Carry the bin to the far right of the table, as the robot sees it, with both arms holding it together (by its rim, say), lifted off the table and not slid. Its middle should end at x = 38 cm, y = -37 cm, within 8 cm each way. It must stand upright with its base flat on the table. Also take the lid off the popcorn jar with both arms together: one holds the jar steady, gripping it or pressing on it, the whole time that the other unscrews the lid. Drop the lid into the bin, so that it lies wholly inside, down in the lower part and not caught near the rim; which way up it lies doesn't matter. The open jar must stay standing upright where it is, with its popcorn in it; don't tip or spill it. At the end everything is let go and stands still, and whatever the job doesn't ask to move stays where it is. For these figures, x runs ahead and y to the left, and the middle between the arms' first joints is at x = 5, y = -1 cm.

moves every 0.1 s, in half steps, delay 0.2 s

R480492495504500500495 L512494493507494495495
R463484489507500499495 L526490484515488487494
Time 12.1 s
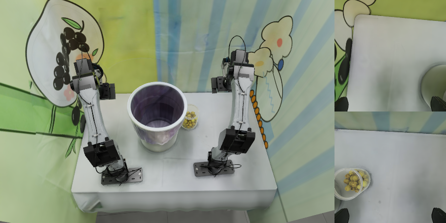C556 R567690415497589545600499507092 L428688402496587548599498511092

R417466473518502500491 L554472462535474470491
R384446459529508501493 L584452443553464455494
R361436447539512506491 L600442427566458439492
R364440445545520513494 L602444419567456426494
R383464452542526514500 L583460425557462421500
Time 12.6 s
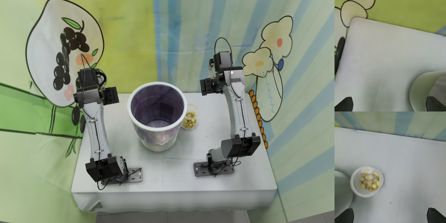C556 R548686410493586551599498517080 L436686396498577563597485521081

R403482461539530515500 L564470433548466421500
R443492481533532510500 L536482453532474435500
R472494493528530507500 L514488467520478450500
R496490507520528505500 L498492486510480470500
R504490511513520504500 L496492494504488482500
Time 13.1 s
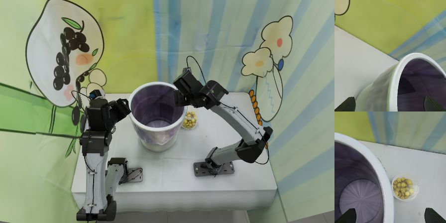C556 R521682398488573568598499519077 L452679382513545588578440519077

R508490511510514503500 L492492498503490490500
R505492507508508502500 L492490498505492494500
R505492504508506502500 L496490498504496495500
R503494504506506501500 L496490498504496497500
R503494504504504502500 L497492496
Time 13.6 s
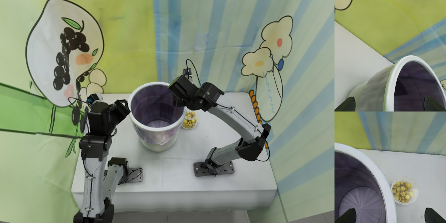C556 R521682399493569572599499510077 L452679381512543590571433522077

R504494502 L497492496
R502496501 L499492497
L501494498
L500494500
L501496498
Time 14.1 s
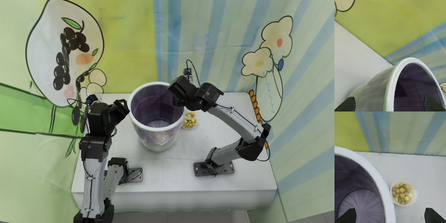C556 R521681400494568574600499508077 L452678380511542590570432523077

L501496498
L503496499
L503496499
L503496499
L503496499
L500496500
L500496500
L501496498
L503496499
L503496499
hold
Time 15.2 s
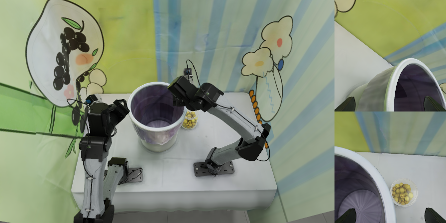C556 R521681400494567574600499508077 L451678380510542590569432523077

hold
hold
hold
hold
hold
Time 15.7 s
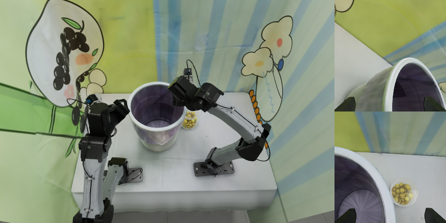C556 R522681400494567574600499508077 L452678380511541590570432522077

hold
hold
R501512498502500501494 L505510503501498498495
R502524496500500500494 L514520503501498498495
R506550496500500496492 L523544507497496496494
R504574497497500492494 L521570512492486498500
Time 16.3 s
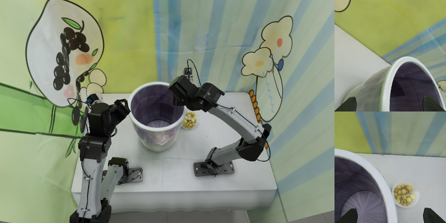C556 R521680400492566575600502509073 L454677380515539591570431518073

R504572497495500491491 L517580520491480500493
R504558495495500491494 L509574522496474500495
R504536497497500492500 L495560520497472501493
R504526497497500492500 L493548514496478503500
R503522499497500492491 L489534513496482503490
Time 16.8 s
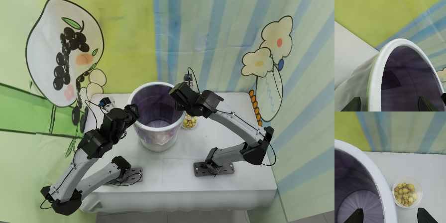C556 R522688399492566575600503509061 L464686381520540589570430516063

R501522498497500492491 L493530510496488505492
R503522499497500492482 L496530507495492506482
R503524499497500492486 L499532506495494506485
R501518498498500495475 L502534505492496507474
R501510498499500497481 L502532505492498507481
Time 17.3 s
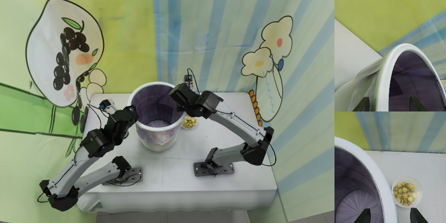C556 R522690399493566574600501509042 L462687382514539591567428520042

R500504500501500498471 L506526505493500505471
R496504498500500500479 L512522503494504504479
R496506498497500501484 L513520502495506502480
R496506500497500501484 L513516502495506502480
R494506499496500503484 L513516500495506502480
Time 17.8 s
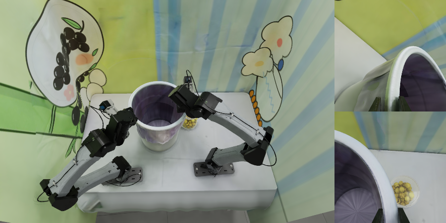C556 R523691399495566575600498509017 L461689383509539592568430523021

R494504499 L512514499495506502490
R494506499 L512514499495506502490
R494504499 L511514501495506502490
R496504500 L511514501495504502490
R496504500 L512514499495506502490
R496502498 L512514499495506502490
L512514499495506502490
L512514499495506502490
L512514499495506502490
L512514499495506502490
R500480500 L509480500495506502490
R500460500 L504446500495506502490
R503428504502500505490 L509410504496506500490
R504406511505498507490 L513380506503508495490
R506370523512496512490 L519340511512506488490
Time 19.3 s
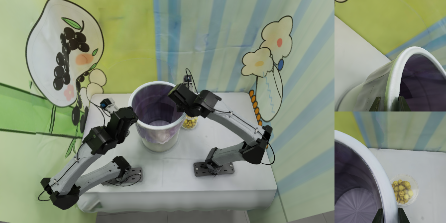C556 R523690399496569573600497508017 L461688384506544589572436527020

R507350532515494514490 L520318514517504488490
R519340538518492513490 L531310515520500487490
R529338541521490512490 L540310513521498488490
R567362540522494509490 L575340524523504485490
R599390539522500504490 L602372532521508479490
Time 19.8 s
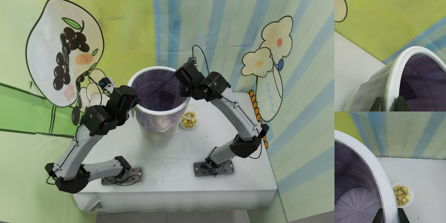C556 R525667403493568573600502508017 L464662388501545589577443528019

R625428532516508499490 L624412543516518477490
R633450528513512497490 L629432550512522475490
R633464523511514496490 L632444554511528474490
R633468519511516496490 L636448555509532473490
R629466514512518495490 L631444551507534472490
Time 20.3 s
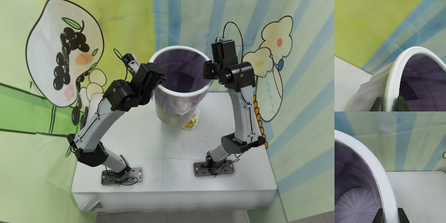C556 R550653411498564577600503500017 L487648401507539592580442519019

R624466514512516495490 L627442551508534470490
R624464510513516491490 L628442547507534468490
R624464505514518489490 L628444543508536466490
R618472500513516486490 L625454535509534464490
R614482496513516482490 L623466527508532461490
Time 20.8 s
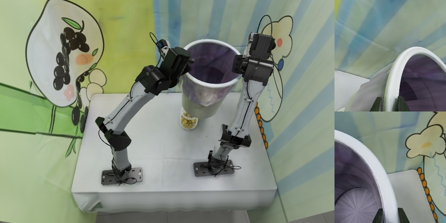C556 R582652416515564575598500481017 L518649418526539588579439504019

R596518496509514487490 L604490524504530469490
R580552497502514492490 L588512525499526475490
R564582496496518498490 L574528532497526483490
R560596496495520502490 L570536539495526488490
R552598499494522504490 L563534540495524491490
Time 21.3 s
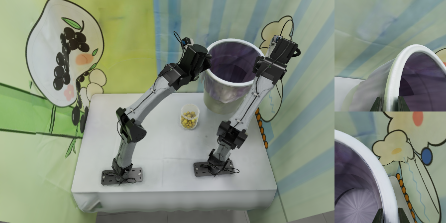C556 R606659420527560575595497469017 L543659430544537582573433491019

R546590498494522504490 L558524540497524492490
R530562493497520501490 L546498529503520490490
R520542490500516500490 L532478520506518487490
R509516487504512497490 L516458508508512484490
R503500486507508495490 L507444499511508483490
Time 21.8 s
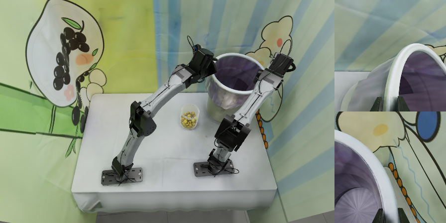C556 R616684424530569566591500458017 L555681441551548571577437488019

R500494482508506493490 L504450493511504481490
R498500481506504492490 L499464488509502482490
R497500479504502493490 L496476480508500484490
R497498479 L495482478507498486490
R506502478 L506494478504498487490
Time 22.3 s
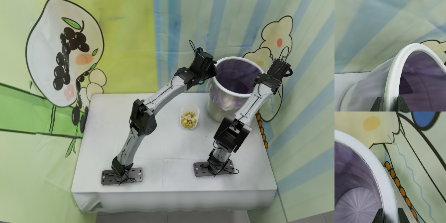C556 R619691424534568565589500454017 L558688444555546569575436483018

R513506478 L515508478500498491490
R512504479499500497540 L515506478498498495540
R511506481499500497540 L512508479495496496540
R509504482495500496534 L509504482496498498533
R511498483495500491507 L500480496502496496506
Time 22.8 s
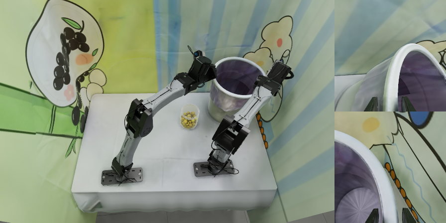C556 R619691423533566567589502454028 L559689443558540571571433480028

R512496484495500488500 L494472504504494495500
R513496482493500488500 L491470505506494496500
R514496480493502488500 L491472505505494498500
R512496484493500488500 L492472503505496498500
R509496487495500488500 L494472504505496498500
